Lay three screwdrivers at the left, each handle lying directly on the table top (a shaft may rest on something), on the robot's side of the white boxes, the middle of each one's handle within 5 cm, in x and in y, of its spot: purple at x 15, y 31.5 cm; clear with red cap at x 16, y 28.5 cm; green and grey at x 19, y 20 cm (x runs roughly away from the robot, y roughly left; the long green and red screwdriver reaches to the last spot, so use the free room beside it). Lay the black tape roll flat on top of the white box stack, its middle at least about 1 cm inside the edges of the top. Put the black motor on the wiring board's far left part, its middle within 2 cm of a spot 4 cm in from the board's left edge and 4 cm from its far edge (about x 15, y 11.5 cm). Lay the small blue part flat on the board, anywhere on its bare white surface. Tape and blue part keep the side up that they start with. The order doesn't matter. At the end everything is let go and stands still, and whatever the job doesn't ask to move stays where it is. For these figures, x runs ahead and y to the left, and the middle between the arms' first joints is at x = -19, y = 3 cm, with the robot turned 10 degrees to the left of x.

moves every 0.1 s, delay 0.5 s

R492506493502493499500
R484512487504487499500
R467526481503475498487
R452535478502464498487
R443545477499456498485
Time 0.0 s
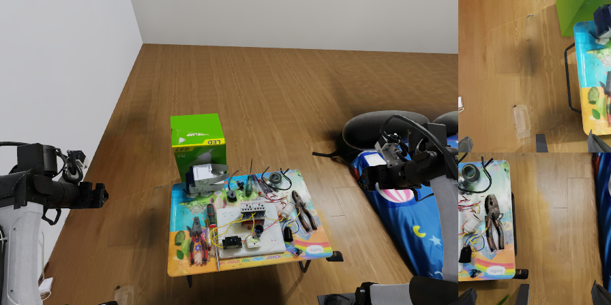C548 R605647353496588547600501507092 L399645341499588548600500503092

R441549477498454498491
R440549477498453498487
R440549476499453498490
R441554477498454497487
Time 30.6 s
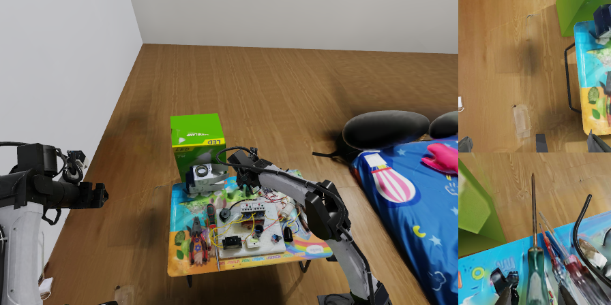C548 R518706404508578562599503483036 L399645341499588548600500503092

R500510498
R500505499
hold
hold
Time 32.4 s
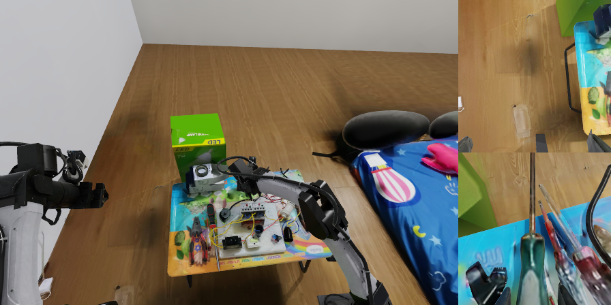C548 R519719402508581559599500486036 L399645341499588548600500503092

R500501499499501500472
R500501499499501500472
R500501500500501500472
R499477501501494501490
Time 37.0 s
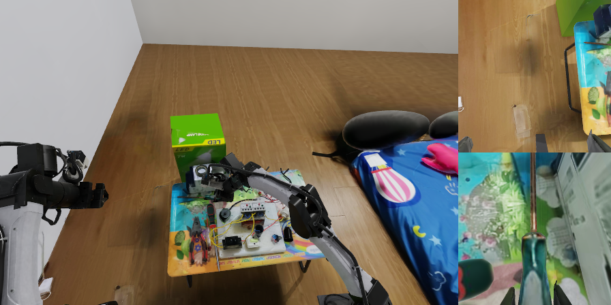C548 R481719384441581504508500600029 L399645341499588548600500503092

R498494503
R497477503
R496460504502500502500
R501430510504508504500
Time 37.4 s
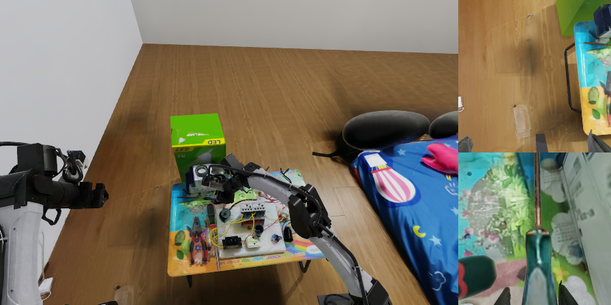C548 R481720383442581503508502600037 L399645341499588548600500503092

R508411515506516507500
R535420517505529506500
R558431520505538506500
R580459522501546503500
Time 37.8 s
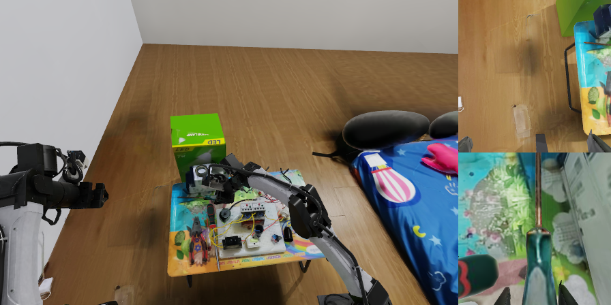C548 R482717383443582502508503600037 L399645341499588548600500503092

R589484524498549501500
R590505521496550500495
R590512518497550500495
R586519516499549501500
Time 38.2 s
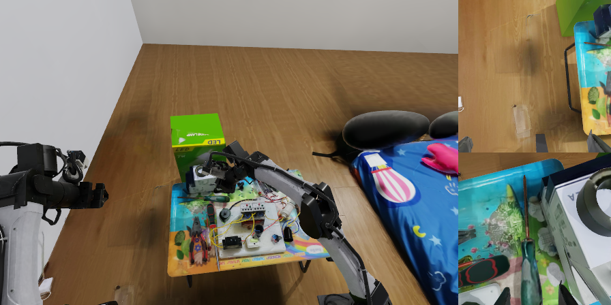C548 R487693385437576518525498597037 L399645341499588548600500503092

R582522515500548501500
R558538508498537499500
R537551502497527497500
R520545501498517497500
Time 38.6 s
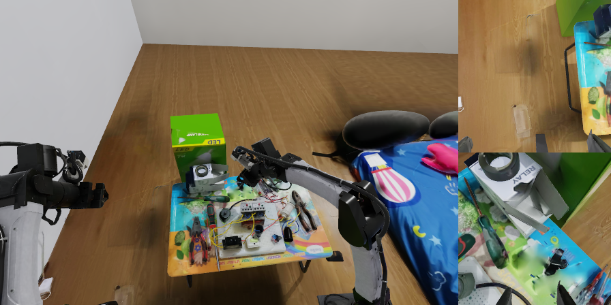C548 R514691391449575543566501575032 L399645341499588548600500503092

R512540500497511496500
R508530500497507496500
R506520500498505496500
R504513501499504496500
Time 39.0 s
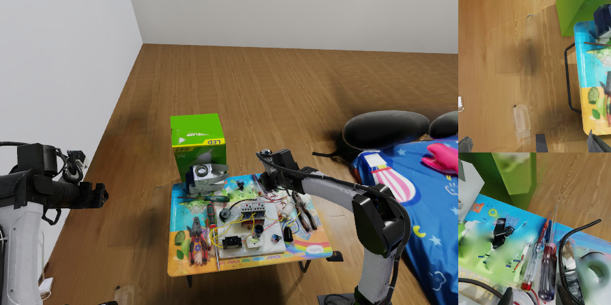C548 R533701394467574558589503546032 L399645341499588548600500503092

R504512501499504496500
R504512501499504496500
R504512501499503497500
R502510501500503497500
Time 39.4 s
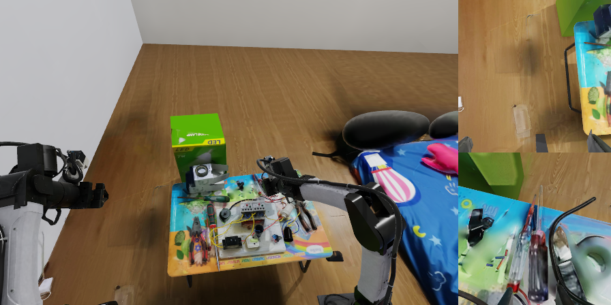C548 R535708394471575559591504540032 L399645341499588548600500503092

R500505500
R500502500
hold
hold
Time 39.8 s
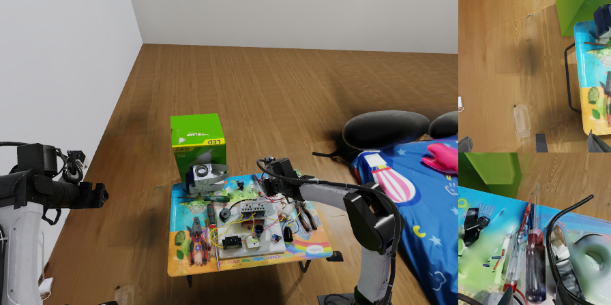C548 R535709394473576559592503539032 L399645341499588548600500503092

hold
hold
hold
R500509500
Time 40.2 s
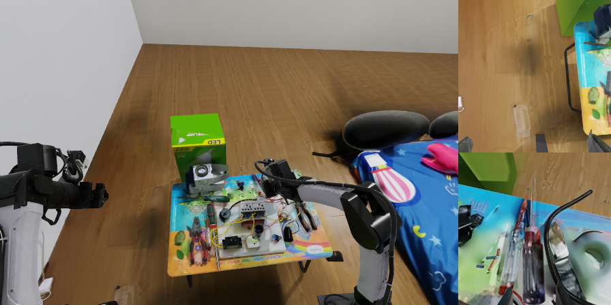C548 R536710394476576560593501537032 L399645341499588548600500503092

R501517500
R502524498
R502525497
R501518499
R501512499
R501505500
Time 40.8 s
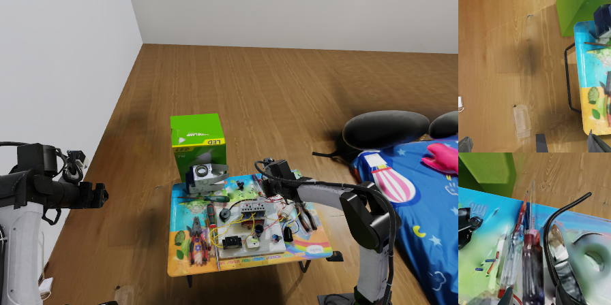C548 R535711395475575561593501537032 L399645341499588548600500503092

hold
hold
hold
R500500500499499500468
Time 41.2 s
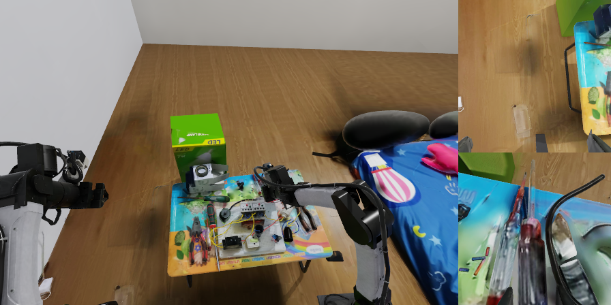C548 R536719395476576560593500537032 L399645341499588548600500503092

R500500500499499500468
R500500500500499500476
R500500500500499500477
R500500500499499500477
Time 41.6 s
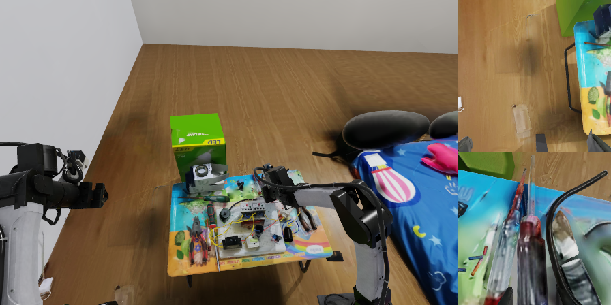C548 R536720394476576560593500537032 L399645341499588548600500503092

R500475503502506502490
R499450505504512504490
R505427500505507504490
R507404499509500505490
R484396494511487506490
R460402487511475506490
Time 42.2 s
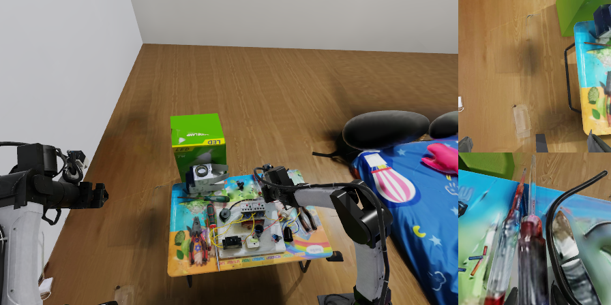C548 R536720394476577559593500536024 L399645341499588548600500503092

R438435481507468504490
R421464472504462502490
R413478469503462502490
R413486470502463502490
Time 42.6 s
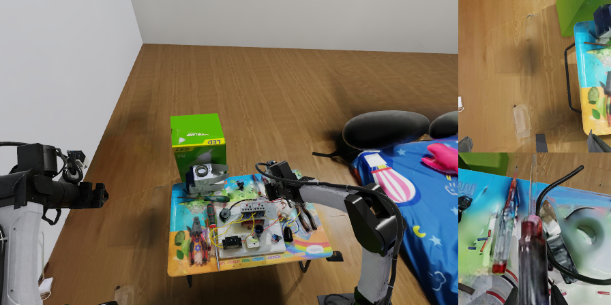C548 R539703389479579557594500534024 L399645341499588548600500503092

R414492471502465502490
R414493472503466503490
R415497473503469503490
R416501473503470503490
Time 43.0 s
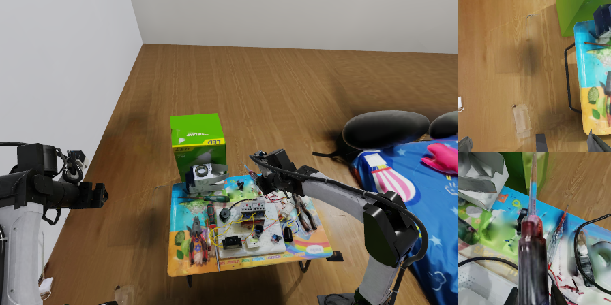C548 R519690382460577549578501563024 L399645341499588548600500503092

R417508474502473503490
R419512475502475503490
R424520477502481504490
R428526479502485504490
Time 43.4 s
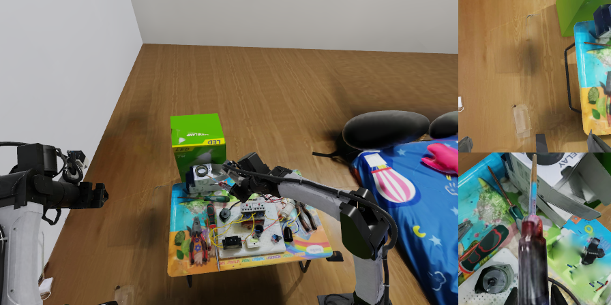C548 R496692374448578534556501583024 L399645341499588548600500503092

R443530485502490504490
R457531490502494503490
R475525495501497503490
R484518499501498503490
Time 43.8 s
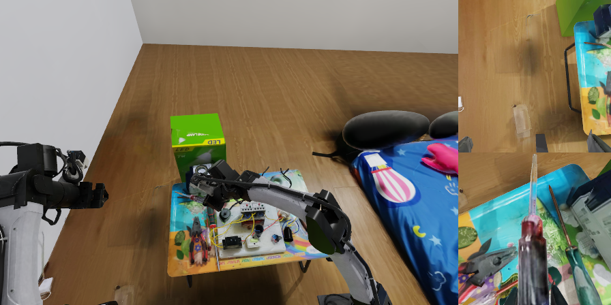C548 R468701366440578518530501595024 L399645341499588548600500503092

R490508500501499503490
R491504499501499503490
R492499498501499503490
R494499497
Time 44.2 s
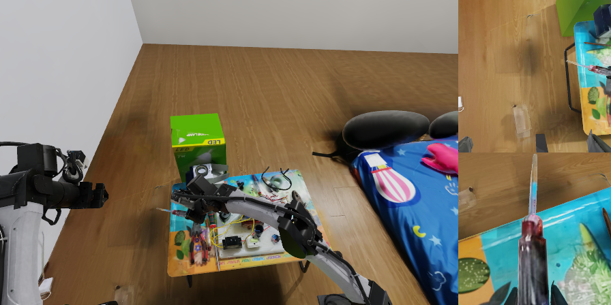C548 R454716361440579513523501597024 L399645341499588548600500503092

R495500496
R495500496
R495500496
R495500496
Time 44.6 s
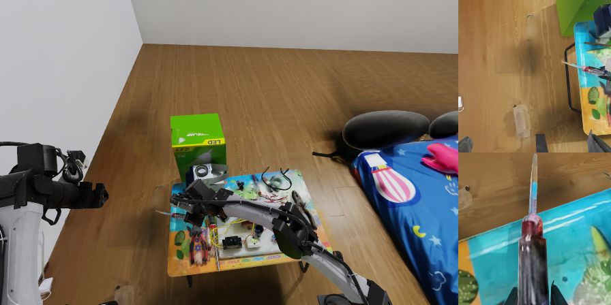C548 R453720362438577514523501597024 L399645341499588548600500503092

R496500496
R496499496
R497498497
R498498498
hold
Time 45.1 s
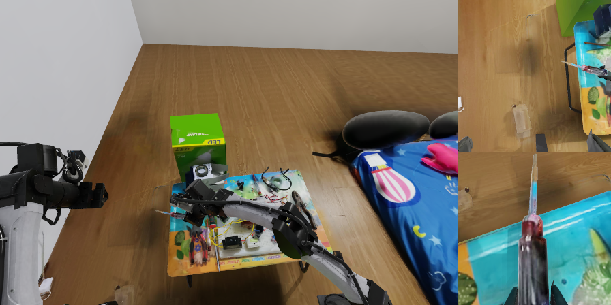C548 R452720362438577514523501597024 L399645341499588548600500503092

hold
hold
R500499501500500501514
R500499501500500501508
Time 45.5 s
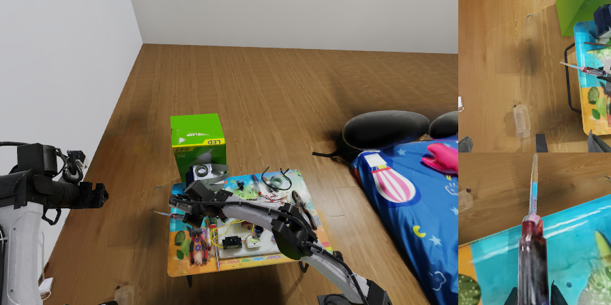C548 R452720361438577514522501598024 L399645341499588548600500503092

R501499501500500500506
R502501500
R502501500
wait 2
R500472502502501502500
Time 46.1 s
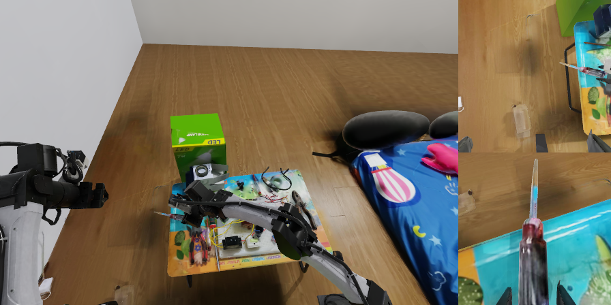C548 R451719361436576513521501598032 L399645341499588548600500503092

R498443503503501504500
R515425512503510505500
R529409524505520508500
R554417535505532507500
R569431547505540506500
R582454555503545503500
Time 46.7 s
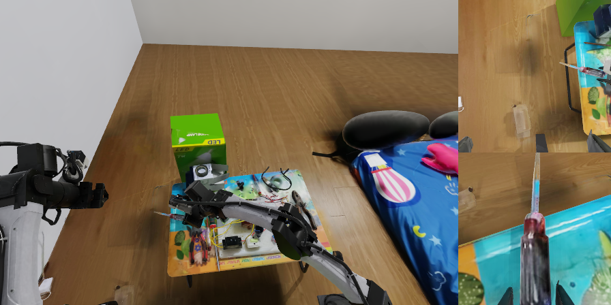C548 R452720360439578512521502598032 L399645341499588548600500503092

R586470555501547501500
R587479553501547501500
R586479551503546502500
R587480550505545503500
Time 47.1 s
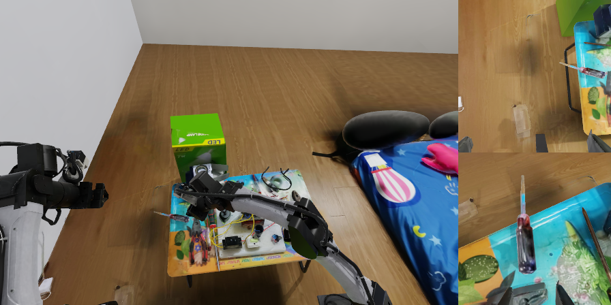C548 R461701363439576522536502593032 L399645341499588548600500503092

R587482550505543503500
R585500547504538501500
R583517545503534500500
R565526532502523499500
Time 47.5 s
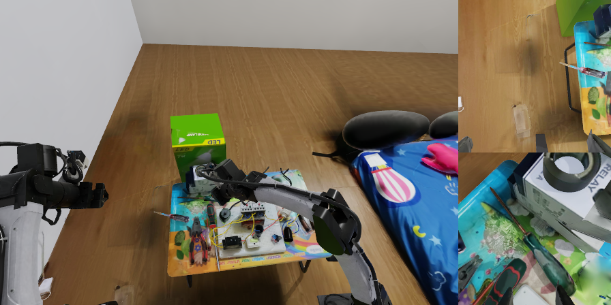C548 R489697380458578546576502565032 L399645341499588548600500503092

R548527522502514499500
R528526512502508498500
R515527504501504498500
R509520502500503497500
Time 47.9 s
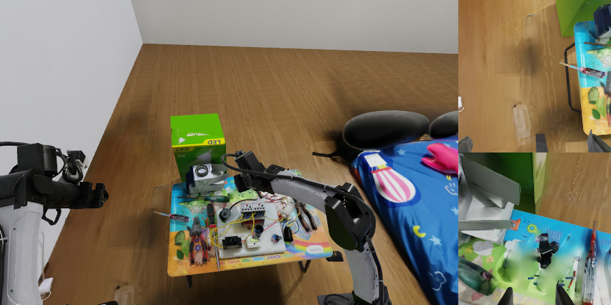C548 R514701395478578559595502532032 L399645341499588548600500503092

R509512501500503497500
R509505502501503498500
R508502502501503498500
R509502502501503498500
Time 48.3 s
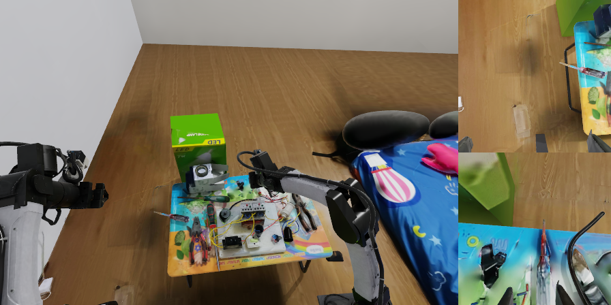C548 R524708401483576563597503522032 L399645341499588548600500503092

R508501503501503498500
R508501502501503498500
R506500502
R504501501
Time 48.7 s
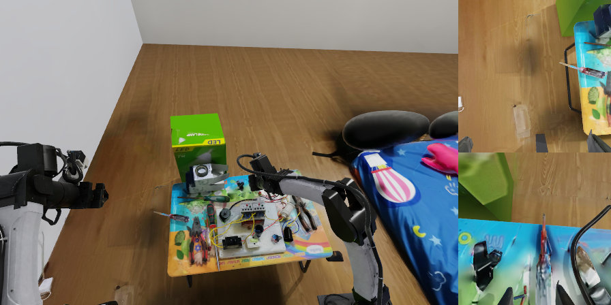C548 R525711401484577562597503522032 L399645341499588548600500503092

R502499501
hold
hold
hold
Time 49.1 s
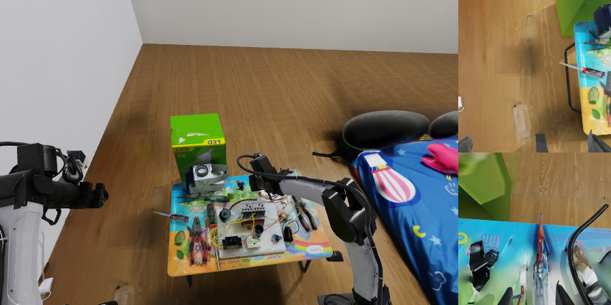C548 R526711401486577562598501521032 L399645341499588548600500503092

R501508501
R502516502
R503523501
R503528499
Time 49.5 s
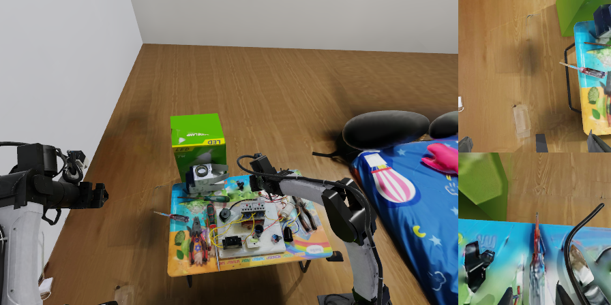C548 R526711401487577563598501520032 L399645341499588548600500503092

R502524498
R501517499
R500510500
R500506500
R500505499
